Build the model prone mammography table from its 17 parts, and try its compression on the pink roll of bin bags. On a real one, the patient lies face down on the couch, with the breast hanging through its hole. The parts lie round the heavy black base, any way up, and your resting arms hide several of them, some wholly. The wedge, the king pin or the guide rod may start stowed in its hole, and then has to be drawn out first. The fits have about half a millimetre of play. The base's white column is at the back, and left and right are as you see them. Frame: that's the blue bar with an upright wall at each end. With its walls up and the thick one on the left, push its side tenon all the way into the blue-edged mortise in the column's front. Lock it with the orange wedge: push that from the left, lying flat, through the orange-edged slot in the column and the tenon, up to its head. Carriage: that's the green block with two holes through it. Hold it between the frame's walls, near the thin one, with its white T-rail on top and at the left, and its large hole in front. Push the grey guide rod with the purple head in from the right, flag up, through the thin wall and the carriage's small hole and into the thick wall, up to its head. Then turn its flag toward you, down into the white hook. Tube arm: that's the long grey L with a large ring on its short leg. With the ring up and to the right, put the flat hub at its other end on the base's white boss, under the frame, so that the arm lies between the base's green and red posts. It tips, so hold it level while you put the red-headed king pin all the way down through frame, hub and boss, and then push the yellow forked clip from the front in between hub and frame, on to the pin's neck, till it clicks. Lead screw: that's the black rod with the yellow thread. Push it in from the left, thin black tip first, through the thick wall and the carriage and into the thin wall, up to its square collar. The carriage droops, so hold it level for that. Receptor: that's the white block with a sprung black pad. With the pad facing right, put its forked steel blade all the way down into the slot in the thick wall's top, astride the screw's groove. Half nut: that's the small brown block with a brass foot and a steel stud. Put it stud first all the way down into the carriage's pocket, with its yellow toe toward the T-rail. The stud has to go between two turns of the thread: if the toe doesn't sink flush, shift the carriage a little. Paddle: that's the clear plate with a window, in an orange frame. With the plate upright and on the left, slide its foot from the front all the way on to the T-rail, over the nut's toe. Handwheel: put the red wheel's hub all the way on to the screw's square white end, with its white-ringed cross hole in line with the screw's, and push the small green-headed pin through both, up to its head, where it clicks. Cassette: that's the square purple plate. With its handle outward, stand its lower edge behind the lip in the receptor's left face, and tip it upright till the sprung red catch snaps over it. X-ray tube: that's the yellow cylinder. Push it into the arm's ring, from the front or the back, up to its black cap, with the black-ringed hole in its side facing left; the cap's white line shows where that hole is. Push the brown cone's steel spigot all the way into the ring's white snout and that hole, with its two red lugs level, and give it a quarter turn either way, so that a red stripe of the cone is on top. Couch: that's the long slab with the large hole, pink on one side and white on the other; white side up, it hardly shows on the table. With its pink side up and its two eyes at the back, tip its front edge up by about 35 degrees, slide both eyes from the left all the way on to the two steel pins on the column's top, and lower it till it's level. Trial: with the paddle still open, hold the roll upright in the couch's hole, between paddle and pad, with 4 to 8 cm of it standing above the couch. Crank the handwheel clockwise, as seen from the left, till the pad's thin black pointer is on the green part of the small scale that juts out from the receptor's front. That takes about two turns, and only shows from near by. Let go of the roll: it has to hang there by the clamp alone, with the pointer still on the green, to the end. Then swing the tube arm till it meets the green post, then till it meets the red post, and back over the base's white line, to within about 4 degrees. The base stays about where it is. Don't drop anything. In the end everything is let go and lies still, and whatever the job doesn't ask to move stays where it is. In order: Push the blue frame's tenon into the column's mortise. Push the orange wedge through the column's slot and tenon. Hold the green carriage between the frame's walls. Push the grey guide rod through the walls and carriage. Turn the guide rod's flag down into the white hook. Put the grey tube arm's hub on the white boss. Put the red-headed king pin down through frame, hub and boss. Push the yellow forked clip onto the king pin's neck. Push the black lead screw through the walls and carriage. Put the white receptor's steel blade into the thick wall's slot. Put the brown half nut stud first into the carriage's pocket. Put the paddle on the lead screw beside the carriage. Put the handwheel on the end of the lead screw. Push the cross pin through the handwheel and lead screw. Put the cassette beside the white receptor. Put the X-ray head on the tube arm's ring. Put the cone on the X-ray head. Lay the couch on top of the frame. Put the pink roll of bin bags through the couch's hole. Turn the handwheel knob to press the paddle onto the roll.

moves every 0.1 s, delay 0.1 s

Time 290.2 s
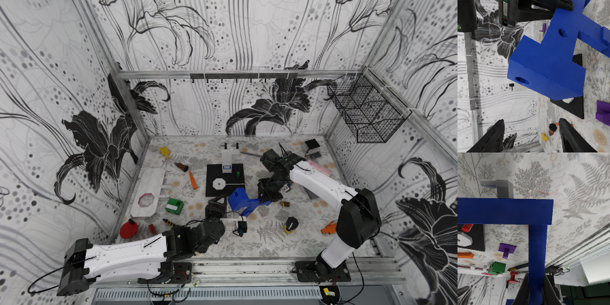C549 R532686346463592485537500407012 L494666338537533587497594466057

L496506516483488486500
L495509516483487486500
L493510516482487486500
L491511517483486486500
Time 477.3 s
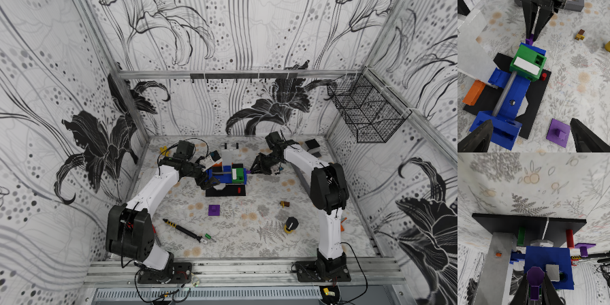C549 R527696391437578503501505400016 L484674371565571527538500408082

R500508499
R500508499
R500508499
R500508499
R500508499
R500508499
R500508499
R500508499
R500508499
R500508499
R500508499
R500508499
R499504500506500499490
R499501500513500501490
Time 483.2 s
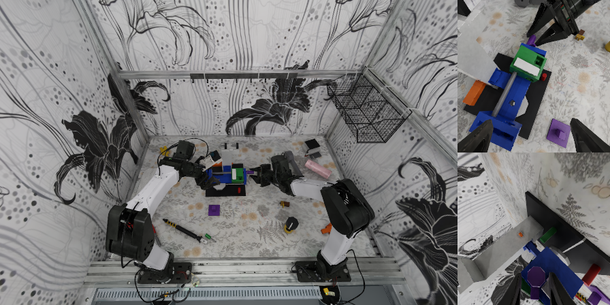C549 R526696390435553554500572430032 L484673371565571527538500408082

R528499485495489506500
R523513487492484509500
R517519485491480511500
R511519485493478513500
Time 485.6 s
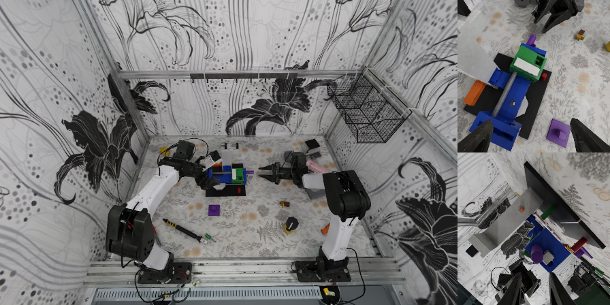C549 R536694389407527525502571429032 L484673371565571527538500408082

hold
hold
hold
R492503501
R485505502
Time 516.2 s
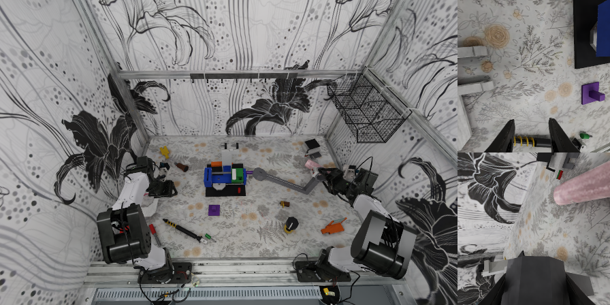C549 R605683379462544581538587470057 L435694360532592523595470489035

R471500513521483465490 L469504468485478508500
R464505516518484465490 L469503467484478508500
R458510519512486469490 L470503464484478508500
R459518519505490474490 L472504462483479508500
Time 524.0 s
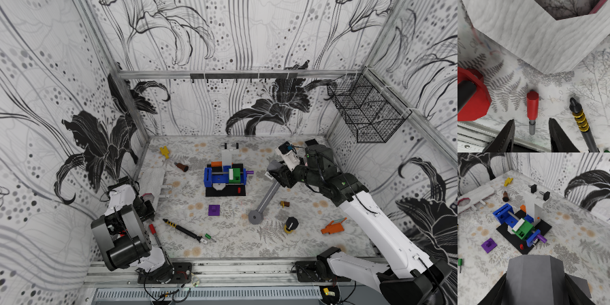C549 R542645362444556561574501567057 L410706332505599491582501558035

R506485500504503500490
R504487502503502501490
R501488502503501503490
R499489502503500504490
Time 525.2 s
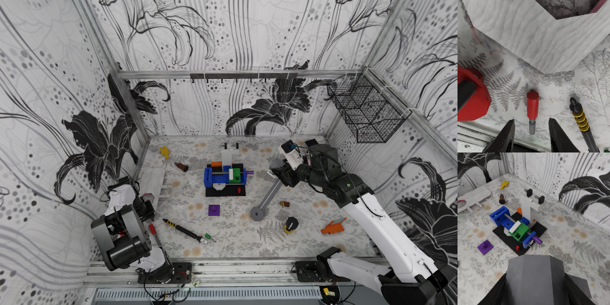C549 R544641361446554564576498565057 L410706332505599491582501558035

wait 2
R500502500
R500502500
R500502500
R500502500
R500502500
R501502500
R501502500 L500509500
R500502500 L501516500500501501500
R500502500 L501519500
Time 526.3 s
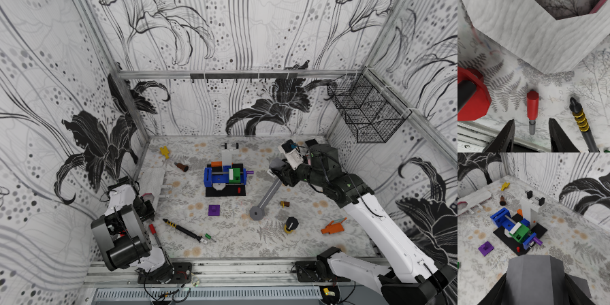C549 R544640361445553565576498565057 L410706332505600492582501557035

R500502500 L501523497
R501502500 L500522498
R500502500 L499521497
R500502500 L499519497
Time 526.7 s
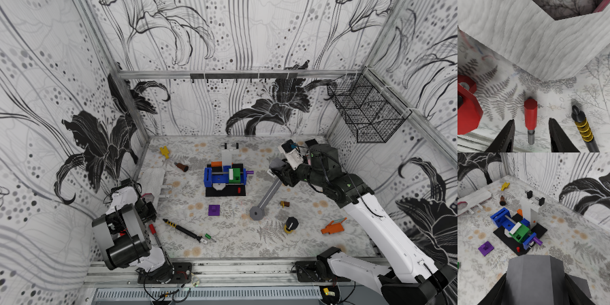C549 R544640361445553565576498565057 L411710332504600493582501557035

R500502500 L500518497
R500502500 L500518496
R500502500 L500519495
L500517495
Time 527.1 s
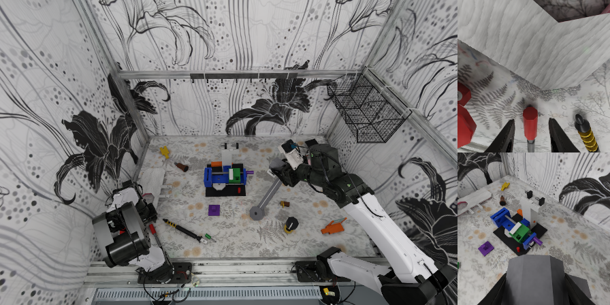C549 R544640361445553565576498565057 L411713332504600493582501557035

R501502500 L500514495
R501502500 L500511495
L501510495497499500464
L501510494497499500464
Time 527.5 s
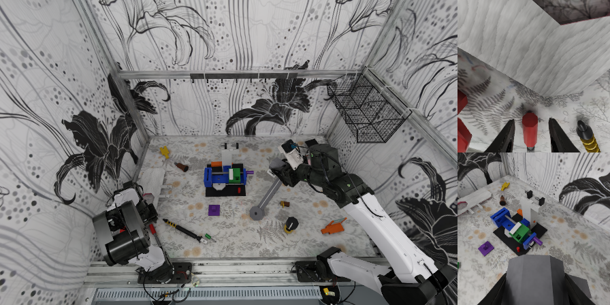C549 R544641361445553564576498565057 L410715333503600494582501557026

L501508494497499500484
L501508494497499500484
L501508494497499500484
L501508494
L501508494
L501508494
L501508494
L501508494
L501508494
L501508494
L501508494
L501508494
L501508494
L501508494
L501508494
L502508494
R507504512500501506490 L500494498499500500490
R514508524500502513490 L498481502
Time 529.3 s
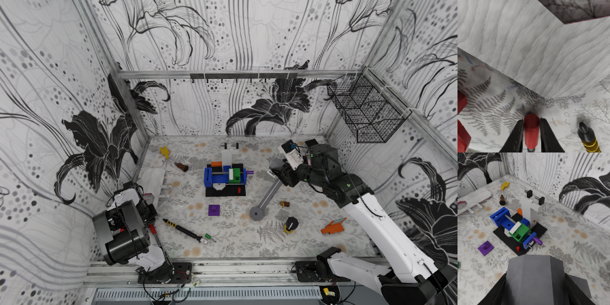C549 R544641362445554564576499565057 L410715332503600493582501557016

R512507524500501513490 L498480502500500500490
R510503521500502515490 L500467508502502501490
R508503519500502515490 L503459509504504501490
R510507517498503515490 L505455510505505502490
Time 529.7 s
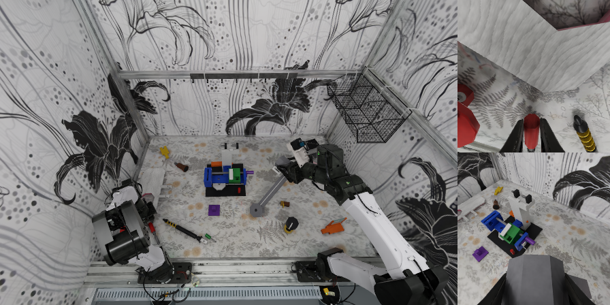C549 R552646368444550566580509560057 L410711334503600493582501557016

R517512518496507516490 L510457518508510502490
R520514517494508518490 L517464523510514501490
R514511513495506515490 L515474519508513500490
R516513511494507515490 L517475523511514500490
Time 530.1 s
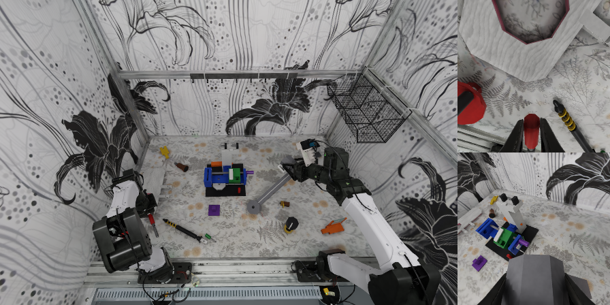C549 R560652373445546570583523551057 L412701340500600500588501548016

R519515511494509516490 L520474529513516500490
R514512508495506514490 L517476526512513500490
R519514507494508515490 L521475531515515500490
R521514507494509516490 L523475534517517500490
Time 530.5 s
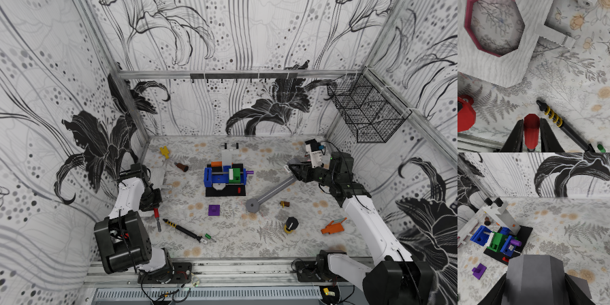C549 R568658375447545572585536539057 L418697346499600506594498535016

R515511505495506514490 L518477529515514500490
R518514503494508515490 L522473533517515499490
R519514502495508517490 L525471535518516499490
R514512501495506515490 L521473530517514499490
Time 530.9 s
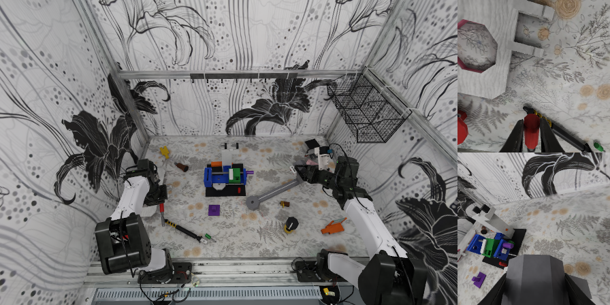C549 R576664376451543576584548527057 L424695351501599514598496521016

R517514500495508516490 L527471531518516498490
R519513500496508517490 L530469531519517498490
R514512499496506515490 L525471528517514498490
R519515499495508516490 L530467530518516498490
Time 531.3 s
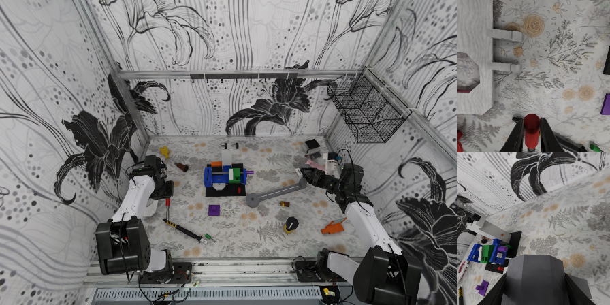C549 R583670375454541578580558517057 L430692357504598522599494508016

R520516499496508517490 L533465530519517497490
R515515499496506516490 L528467527518514497490
R519516508498506511490 L532465525519515496490
R519512518501504507490 L533464524519515496490
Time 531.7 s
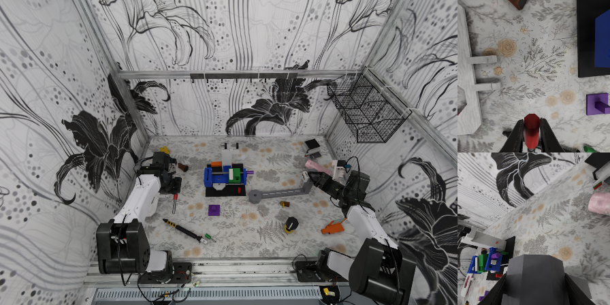C549 R593677374460541582573569502057 L440688363509595531599493491016

R519512521503503504490 L532463523519515497490
R508507526503501501490 L538460523520517496490
R494499532505499498490 L540458522520518495490
R490494531505498498490 L536459520519516495490
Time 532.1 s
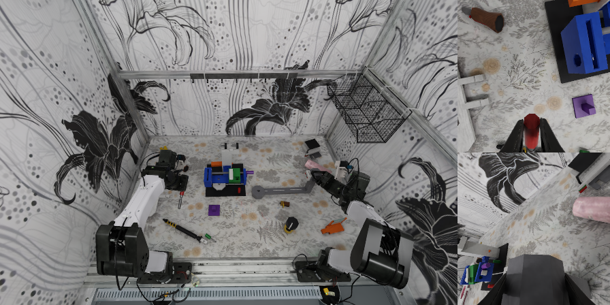C549 R598683380462540583571570498057 L449684366515591538597493477016

R484488531505499499490 L538457518520517494490
R483487528504501499490 L540455516520517494490
R483489524503501500490 L537456515519516494490
R490491518 L541454514520517493490
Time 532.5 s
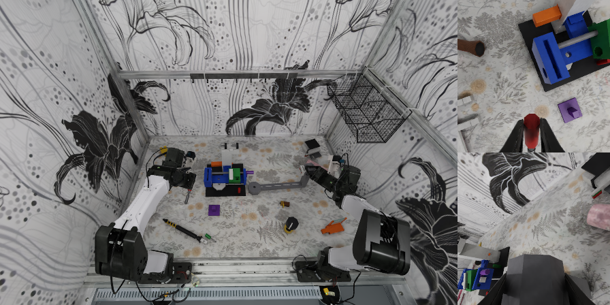C549 R592682387461539583573569502057 L459679368524587543592494462016

R498493513 L542452512521517493490
R500493510 L538454510520516493490
R499492509 L541450508520517492490
R498492508 L543448506521517492490
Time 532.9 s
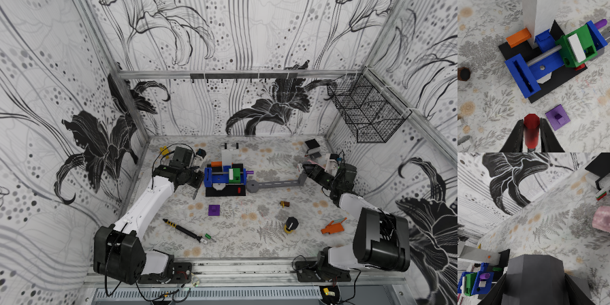C549 R591682388462539584573569501057 L470674369533582547585496448016

R498492508 L534453506519514492490
R498493507 L527461517522505494490
R498496504 L519469530524497495490
R498499502 L516474538527490496490
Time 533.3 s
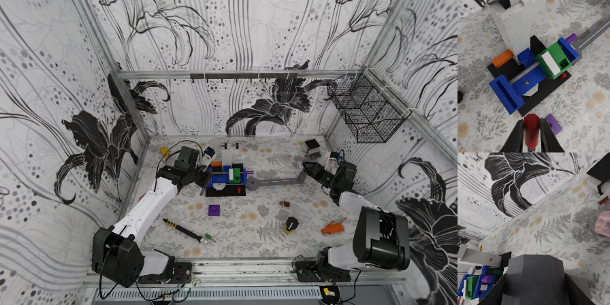C549 R591681390462537585572569502057 L478669370540576552579500439016

L514477539528486496490
L512475539528483494490
L511472539529481492490
L509469535529481489490
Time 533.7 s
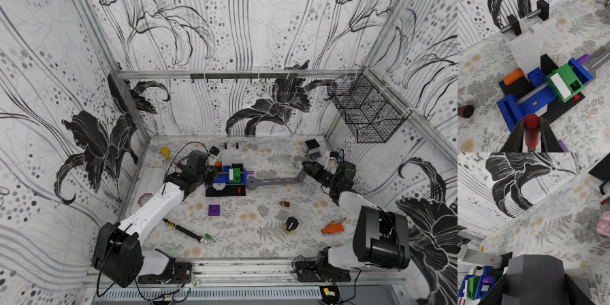C549 R591680391462537585572570502057 L483670377533565568585511448016

L508467531529481488490
L506464526529481486490
L506462522529480485490
L505460520530480483490
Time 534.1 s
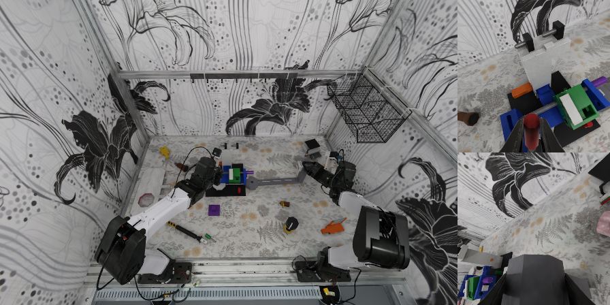C549 R591680391462537585572570502057 L486671382524551583592516464016

L502460515529480483490
L499462509528480482490
L498465504527480482490
L496476501524482483490
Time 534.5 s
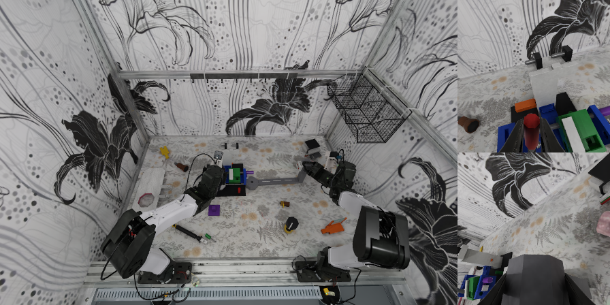C549 R591680391462537585572570502057 L488669384513532594597513482016

L495485500521484484490
L493489501518487485490
L495482502515491487490
L496480503513494488490
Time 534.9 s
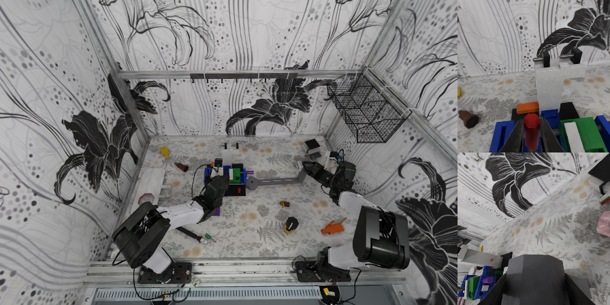C549 R591680391462537585572570502057 L487674383503520598599509495016

L498480503512496490490
L499487502509497492490
L500492501507498494490
L501491501507499494490
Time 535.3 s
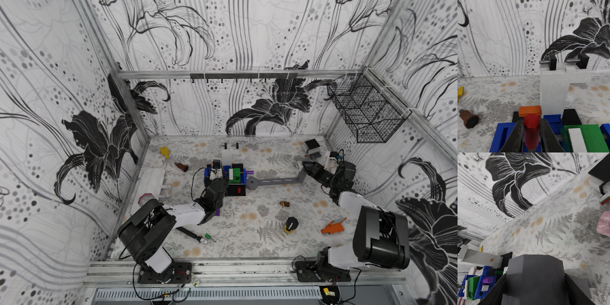C549 R591680391462537585572570502057 L486674384500515599600505499016

L501491501507499494490
L500492501506499494490
L501490501506500494490
L501489501506500494490
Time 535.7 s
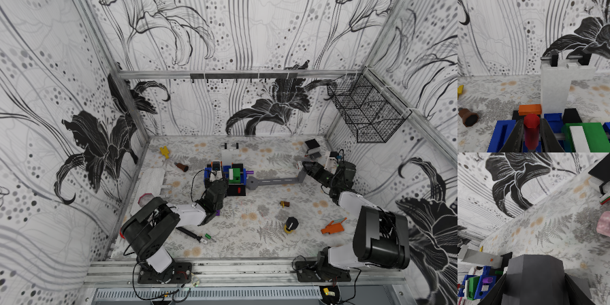C549 R591680391462537585572570502057 L486676384499514599600504500016

L501489501505500495490
L502489501504500496490
L502489501504500496490
L502489501504500496490
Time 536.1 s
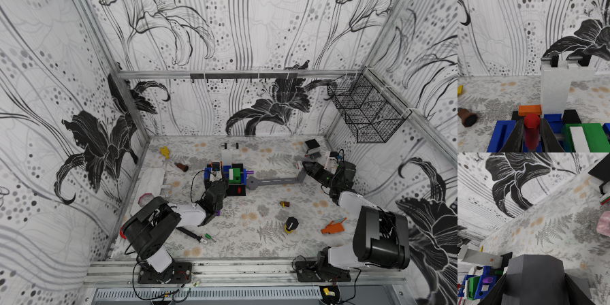C549 R591680391462537585572570502057 L486676384499513599600503500016

L502489501504500496490
L501491501503500497490
L501493501502500498490
L501495501
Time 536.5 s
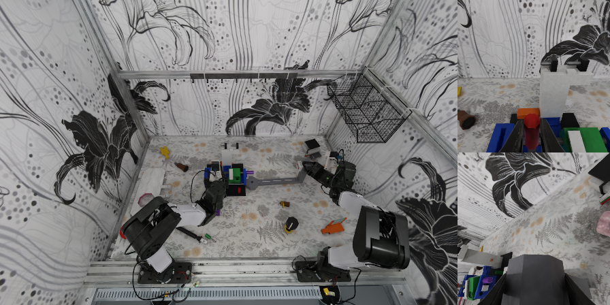C549 R591680391462537585572570502057 L486674384500510599600501500016

L500496501
L500497501
L500497501
L501497500
L501497500
L501497500
L500497501
L500497501
L500498500
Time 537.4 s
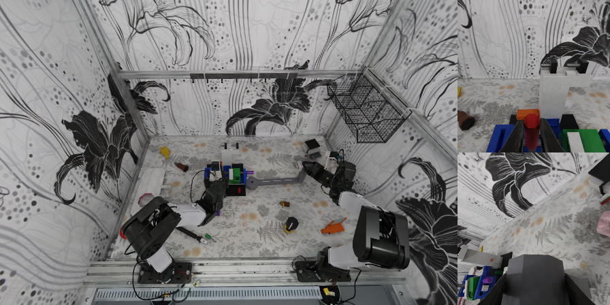C549 R591680391462537585572570502057 L486674384500510600600500500016

hold
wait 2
R494499499501501500490
R488498498503502499490
R482497497504503500490
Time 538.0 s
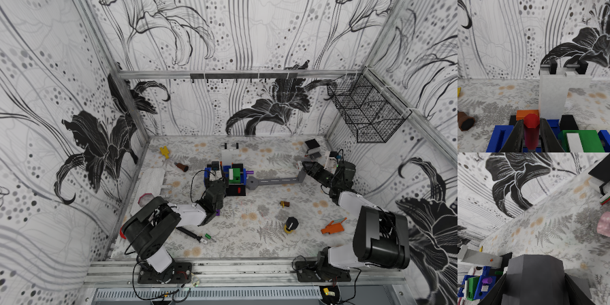C549 R591680391462537585572569502057 L486674384500509600600500500016

R481498494503504501490
R480497493502504502490
R479495494502504501490
R478495495502504501490
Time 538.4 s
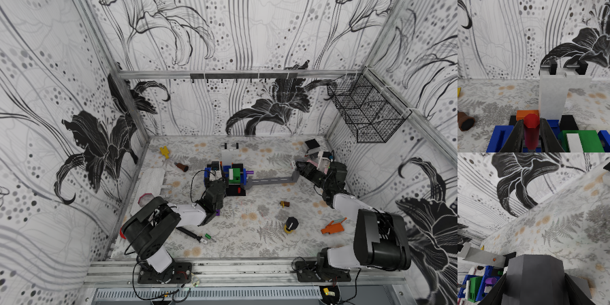C549 R582680391462535586573569505057 L486673384500509600600500500016

R479495495501504501490
R488496495501505502490
R492496496501505502490
R494497496501505501490
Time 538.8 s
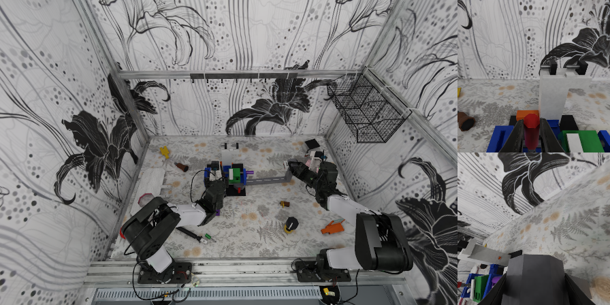C549 R574679390462535586573568505057 L486673384500509600600500500016

R492497496501504501490
R495496495501503501490
R497496496502503502490
R497495496502503502490
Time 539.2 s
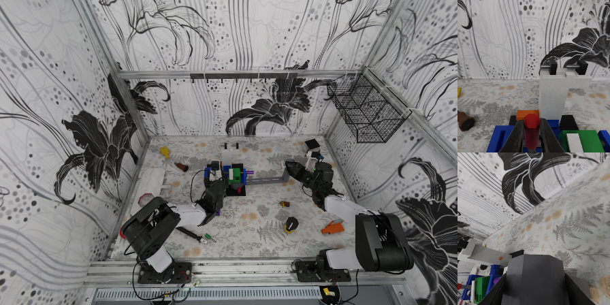C549 R571680390463535586573568504057 L486673384500509600600500500016

R494496495502503501490
R493496495502502501490
R494496495502503501490
R499496496502503502490
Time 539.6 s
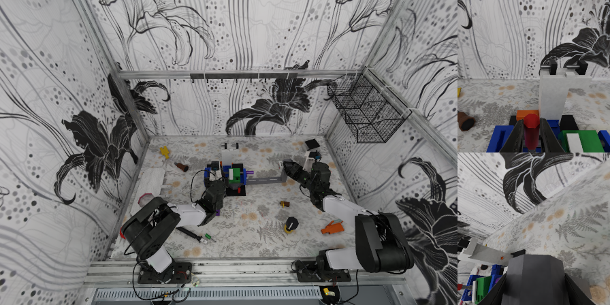C549 R568679390463535586573568504057 L486673384500509600600500500016

R501496496502503502490
R504496496502503502490
R503496496502502501490
R503496496
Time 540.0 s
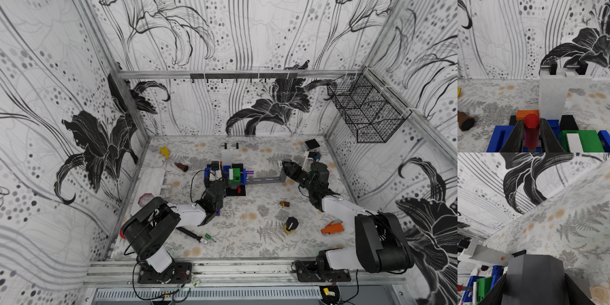C549 R567679390464535586573568503057 L486673384500509600600500500016

R503496496
R503496497
R502496498
R501497500
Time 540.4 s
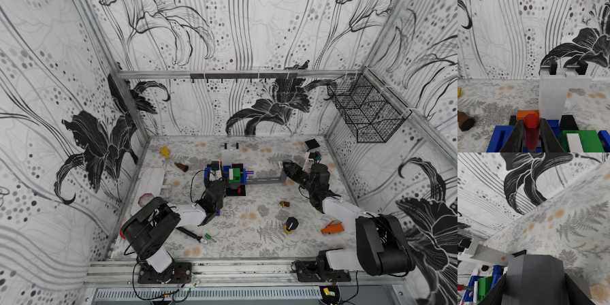C549 R568679389464534587573569503057 L486673384500509600600500500016

hold
hold
hold
hold
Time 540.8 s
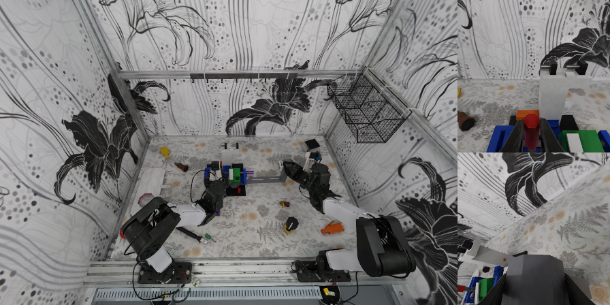C549 R568678389465533587572569503057 L486673384500509600600500500016

R497501499
R493501499499500501490
R488501499
R484500499
R484500500
R485500501
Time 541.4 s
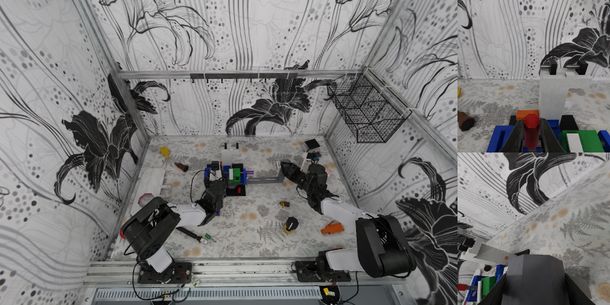C549 R564678389464534587572569503057 L486673384500509600600500500016

R483500502
R480500502
R479501503
R481502505
